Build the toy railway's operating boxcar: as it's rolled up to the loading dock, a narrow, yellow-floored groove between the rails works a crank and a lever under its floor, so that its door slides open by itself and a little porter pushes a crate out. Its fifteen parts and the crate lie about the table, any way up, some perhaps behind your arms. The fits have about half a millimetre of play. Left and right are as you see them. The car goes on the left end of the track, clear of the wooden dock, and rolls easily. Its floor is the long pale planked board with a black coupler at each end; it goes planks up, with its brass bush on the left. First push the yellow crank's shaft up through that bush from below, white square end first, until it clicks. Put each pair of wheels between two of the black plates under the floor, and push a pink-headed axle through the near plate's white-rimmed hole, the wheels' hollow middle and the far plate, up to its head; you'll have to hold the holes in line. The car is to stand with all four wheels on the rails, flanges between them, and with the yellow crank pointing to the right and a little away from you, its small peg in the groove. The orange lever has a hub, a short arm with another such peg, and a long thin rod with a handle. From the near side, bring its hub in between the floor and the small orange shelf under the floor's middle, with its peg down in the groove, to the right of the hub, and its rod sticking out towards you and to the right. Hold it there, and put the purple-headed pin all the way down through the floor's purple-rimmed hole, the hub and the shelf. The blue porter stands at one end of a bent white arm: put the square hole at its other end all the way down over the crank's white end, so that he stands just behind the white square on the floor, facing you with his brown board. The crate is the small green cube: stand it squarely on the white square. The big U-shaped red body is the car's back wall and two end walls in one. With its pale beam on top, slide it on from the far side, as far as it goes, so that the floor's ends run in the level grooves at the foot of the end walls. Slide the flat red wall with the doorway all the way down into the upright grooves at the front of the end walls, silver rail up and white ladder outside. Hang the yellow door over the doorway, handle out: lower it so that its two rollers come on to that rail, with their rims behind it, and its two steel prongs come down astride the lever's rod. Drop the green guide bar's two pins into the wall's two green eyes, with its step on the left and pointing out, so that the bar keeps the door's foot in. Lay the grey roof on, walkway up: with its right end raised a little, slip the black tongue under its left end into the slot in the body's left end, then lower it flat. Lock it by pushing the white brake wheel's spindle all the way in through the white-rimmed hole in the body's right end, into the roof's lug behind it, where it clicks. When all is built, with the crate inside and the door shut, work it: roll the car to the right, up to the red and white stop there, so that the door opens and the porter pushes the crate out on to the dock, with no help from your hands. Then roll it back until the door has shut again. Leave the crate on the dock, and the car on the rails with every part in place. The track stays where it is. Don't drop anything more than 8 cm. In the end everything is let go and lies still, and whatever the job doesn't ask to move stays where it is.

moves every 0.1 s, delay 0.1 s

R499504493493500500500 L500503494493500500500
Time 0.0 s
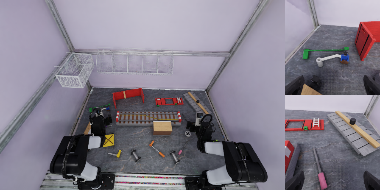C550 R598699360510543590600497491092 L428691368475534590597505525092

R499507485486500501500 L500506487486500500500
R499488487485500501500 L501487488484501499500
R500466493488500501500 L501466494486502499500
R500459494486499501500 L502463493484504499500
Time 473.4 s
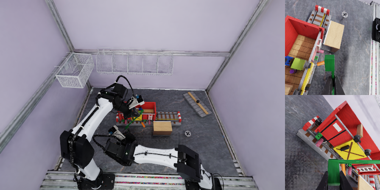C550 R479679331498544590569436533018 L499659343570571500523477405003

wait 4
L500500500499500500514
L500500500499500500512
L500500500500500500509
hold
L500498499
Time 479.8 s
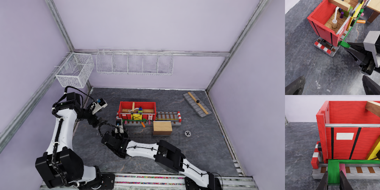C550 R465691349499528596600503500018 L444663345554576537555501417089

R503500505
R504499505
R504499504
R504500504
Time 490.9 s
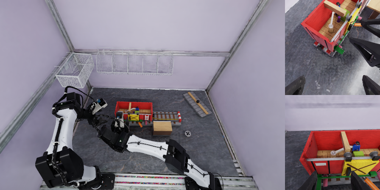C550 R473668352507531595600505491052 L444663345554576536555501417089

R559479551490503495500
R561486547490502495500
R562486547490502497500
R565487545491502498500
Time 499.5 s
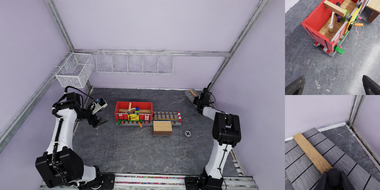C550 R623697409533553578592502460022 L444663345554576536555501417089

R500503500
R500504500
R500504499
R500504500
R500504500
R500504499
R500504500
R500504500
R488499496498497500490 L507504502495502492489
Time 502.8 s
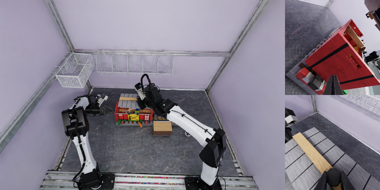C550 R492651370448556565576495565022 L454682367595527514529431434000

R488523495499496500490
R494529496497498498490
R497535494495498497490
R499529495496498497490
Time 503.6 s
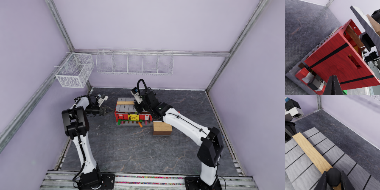C550 R489657369447556563574495567022 L454682367595527514529431434000

R499513497497499499490
R499513497497499499490
R500512497497499499490
R500508497
R500503498
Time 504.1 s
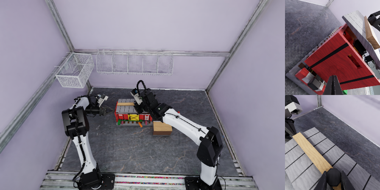C550 R489660368447558562574495568022 L454682367595527514529431434000

hold
hold
hold
hold
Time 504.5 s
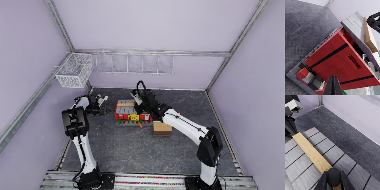C550 R489661368447559561573496568022 L454682367595527514529431433000

R500502499 L504500502503500501500
R500505498501500500490 L508501504505500501500
R500504499 L510500502503500501500
L510498501499500500500
R500498499 L506498501
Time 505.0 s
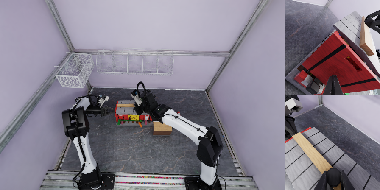C550 R489663368446559561573496568022 L457682367595528514529434430000

R500498499 L503499502498498498500
R500498499 L501500502498498498500
R500498498 L501500502
R500498498 L501499503
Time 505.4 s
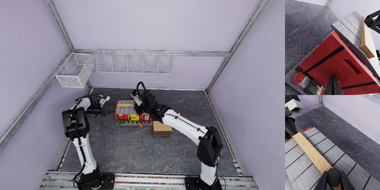C550 R489663368446558561573496568022 L458682367595528514530434431000

R500498498 L501498502
R501498499 L501498502
R501498499
R501498499
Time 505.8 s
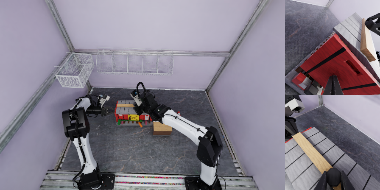C550 R488663368446558561573496568022 L458682367595527515530433432000

R501498499
R501498499
R501498499
R501498499
R501498499
R501498499
R501498499
R501498499
R501498499
R501498500
hold
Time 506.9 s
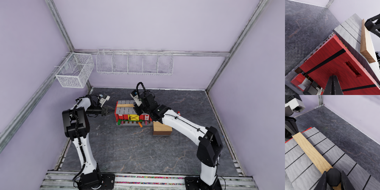C550 R488663368446558561573496568022 L458682368595526515530433432000

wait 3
R500498501
R500498501
R500498501
R500498501
R500498501
R500498501
R500498501
R499498501
R499498501
R499498500
R499498501
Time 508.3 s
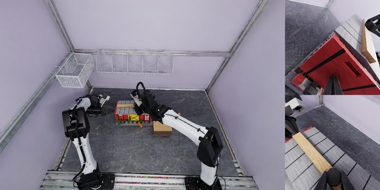C550 R489663367447559561573496568022 L458682368595526515530433432000

R499498501
R499498501
hold
R499499501
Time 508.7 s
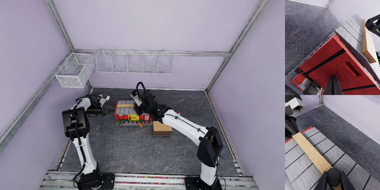C550 R489662367447559561573496568022 L458682368595526515530433432000

R499499501
R499499501
R499499501
R499499501
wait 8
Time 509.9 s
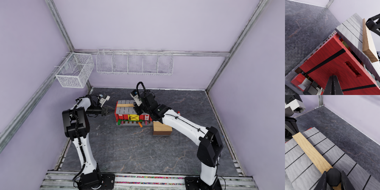C550 R488662368446558561573496568022 L458682368595526515530433432000

hold
hold
R501502500
hold
hold
R501502499
R501502499
R501502499
R501502500
R501502499
R501502499
R501502499
R501502499
R501502500
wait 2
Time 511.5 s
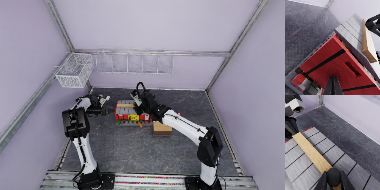C550 R488662367446558561573496568022 L458682368595526515530433432000

hold
L501501500
L502501501501500500500
L503501501
L504501501
L504500500
L505500500
L505500499
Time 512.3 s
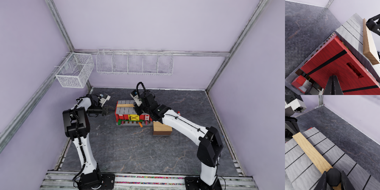C550 R488662367446558561573496568022 L458682368595527515530434431000

L506500498
L506499498
L506499498
L506499498499500500500
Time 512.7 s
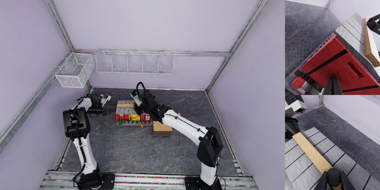C550 R488662367446558561573496568022 L460682368595527515530434431000

L506499498498500499500
L505499498
L503499498
L503499498
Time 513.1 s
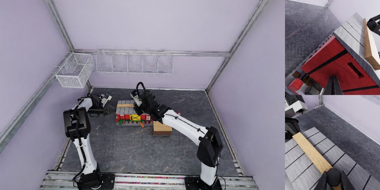C550 R489662368447558561573495568022 L461682368595527515530433432000

L502499498
L502499498
L502499498
L502499499
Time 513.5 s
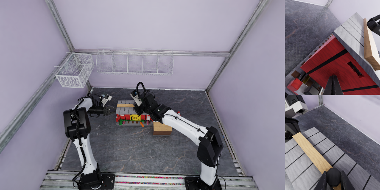C550 R489663368447558561573495568022 L461682368595527515530433432000

L501499499
L501499500
hold
hold
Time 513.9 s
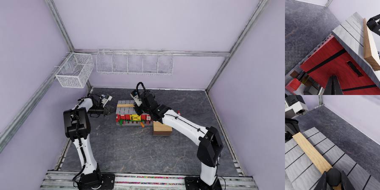C550 R489663368447558561573495568022 L461682367595527515530432432000

R499499501
R499498502501500502490
R499498502501500503490
R499499502501500504490
R499499502501500504490
R500500502501500504490
R500500502501500505490
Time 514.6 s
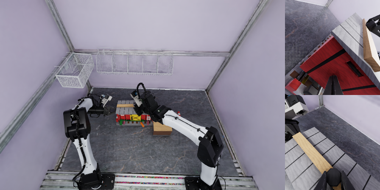C550 R488663368445557561573496568022 L461682367595527515530432432000

R500500502501500505490
R500500502501500505490
R500500502500500505490
R500500502500500505490
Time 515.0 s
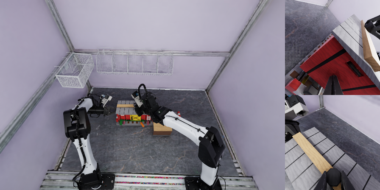C550 R488664368444555562573498568022 L461682367595527515530432432000

R500501502500500505490
R501502501500500504490 L497499499499500500500
R502503501500500503490 L494498497498500499500
R502502500 L491498498499500500500
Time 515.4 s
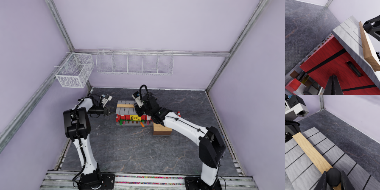C550 R489665368442553562573500569022 L461682367595527515529432433000

R502503500 L489500501501500500500
R501502500 L491503502
R501502500 L491506502
R502501501 L492509502
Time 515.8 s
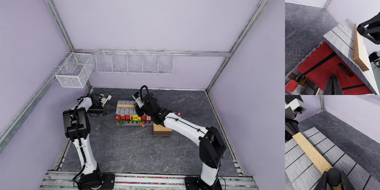C550 R489665368441552562573501569022 L461679367596525514528433431000

R502501501 L492510502
R502501501 L492510502
L492511503
L493510502
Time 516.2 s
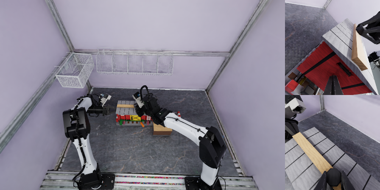C550 R489665368441552562573501569022 L460679367596525515528434431000

L496509501
L498506499
L500503499
L500502499
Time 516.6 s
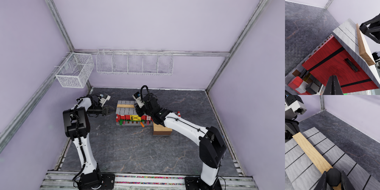C550 R489665368441552562573501569022 L459681368596525515528433432000

L500502499
L500502499
hold
hold
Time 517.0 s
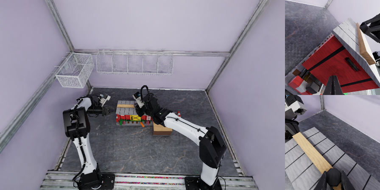C550 R489665368441552562573501569022 L459681367595526515529433432000

hold
hold
hold
R500501499499500500536
R500501499499500500536
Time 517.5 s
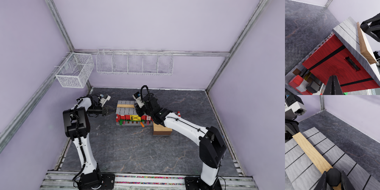C550 R489665368441552562573501569025 L459682367595526514529433432000

R500501499499500500528
R500505500
R499508500
R499508500
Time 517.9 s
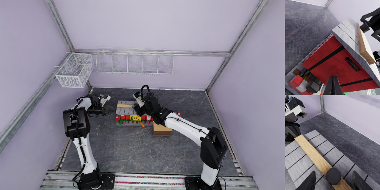C550 R489663368440551562573502569056 L459682367595526514529433432000

R499508500
R499508500
R499508500
R499507500
R499507500
R499507500
R499506500
R499505500
R499503500
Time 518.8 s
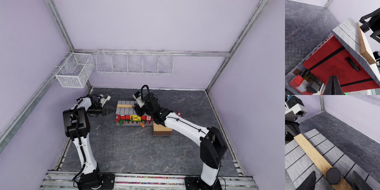C550 R489665367441552562573502568056 L459682367595526514529433432000

hold
hold
R499498500
R499498501
R499498500
R499498501
R499498501
R500498500
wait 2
R504497495
R507494490
R512491484499500499500
R518488479
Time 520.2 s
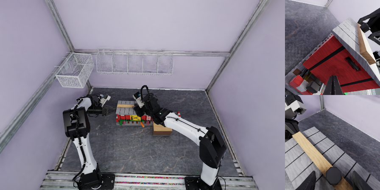C550 R490666367441553561573502568056 L459682367595526514529433432000

R527483472497500498500
R534484466495500496500
R548478467491505495500
R560474470488509495500
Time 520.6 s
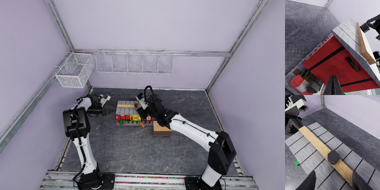C550 R496661360442556560573503568056 L459682367595526514529433432000

R575483475482517496505
R589494481478525497505
R593513481474531498505
R592528477472534498500
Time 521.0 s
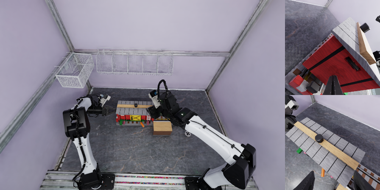C550 R516652355452564560583511554061 L459682367595526514529433432000

R588543471470536498500
R586549468470538498500
R583551464471540498500
R582549462472541498500
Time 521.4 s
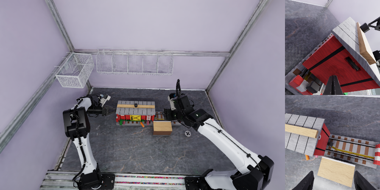C550 R542661349473579555596522517062 L459682367595526514529433432000

R578548459474543498505
R575548458476544497505
R568549459478544497500
R563548462480544497500
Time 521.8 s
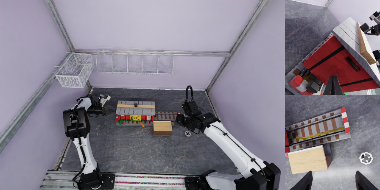C550 R564676339493591541593521470067 L459682367595526514529433432000

R550546474483539497500
R539545485486535496500
R524538492489523496500
R515531494491514496500
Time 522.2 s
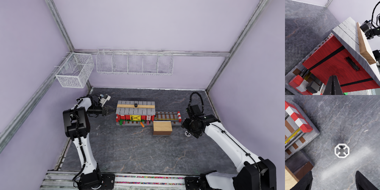C550 R578689334506597525574512434067 L459682367595526514529433432000

R510517494495507496500
R508509493497504496500
R508506491497503496500
R508505490497502496500
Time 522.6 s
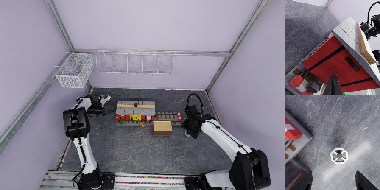C550 R579693335509597521569509428067 L459682367595526514529433432000

R508505490497501497500
R508506490497501497500
R507505490497501497500
R506503492497501498500
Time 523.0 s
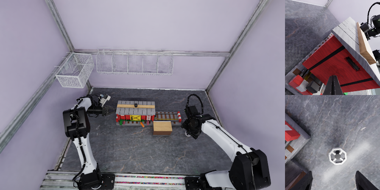C550 R580694334510597520568508428067 L459682367595526514529433432000

R504500495
R502500497
R501499498
hold
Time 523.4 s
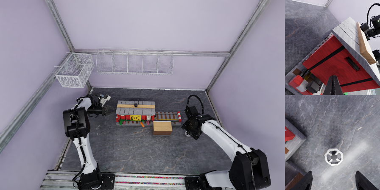C550 R581695333511598518568506427067 L459682367595526514529433432000

hold
hold
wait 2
R498508507504501500508
R497517513506501500508
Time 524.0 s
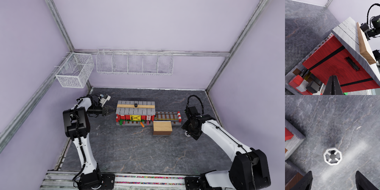C550 R581695332512598518568505427069 L459682367595526514529433432000

R500526513505501500500
R502528514504501500500
R503526510501501499500
R504523505499500499500
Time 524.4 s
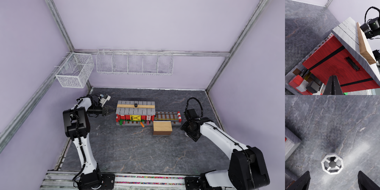C550 R582702333512597519567506426074 L459682367595526514529433432000

R501515504
R500509504
R499506504
R499506503
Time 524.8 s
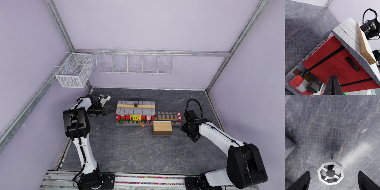C550 R582705334513597519566506425074 L459682367595526514529433432000

R499506502
R500506502
R500505501
R500503501
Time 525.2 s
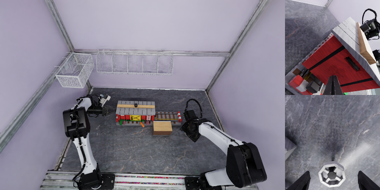C550 R582706334513597519566506425074 L459682367595526514529433432000

hold
hold
hold
hold
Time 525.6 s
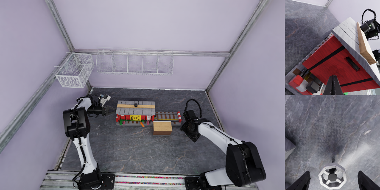C550 R582706334513597519567506426074 L459682367595526514529433432000

R500500500500500500460
R500500499500500500460
R500500499500500500460
R500500499500500500461
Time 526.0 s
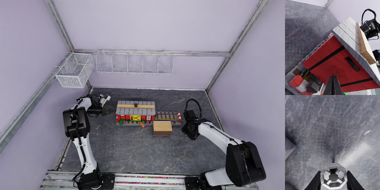C550 R582706334513597519567506426039 L459682367595526514529433432000

R500500499500500500462
R500500499500500500462
R501488495498500499490
R502477491496501499490
R500470497499501500490
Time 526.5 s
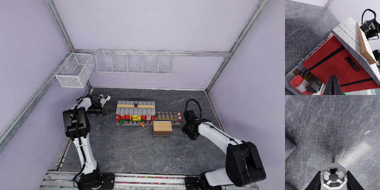C550 R583706334513598518567504426039 L459682367595526514529433432000

R498466506503500501490
R498473507505500501490
R498481505504500501490
R499487502
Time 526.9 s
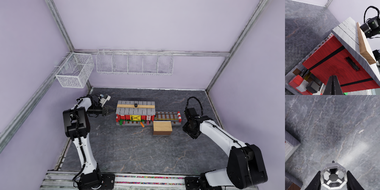C550 R583701334513598517567504426039 L459682367595526514529433432000

R499488503
R498488504503500501490
R498488505503500501490
R498489505503500501490
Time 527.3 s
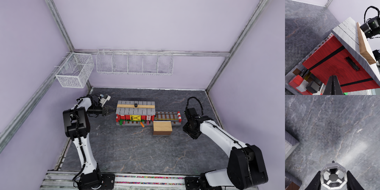C550 R583700333513598517567504426039 L459682367595526514529433432000

R498492504
R499496502
hold
hold
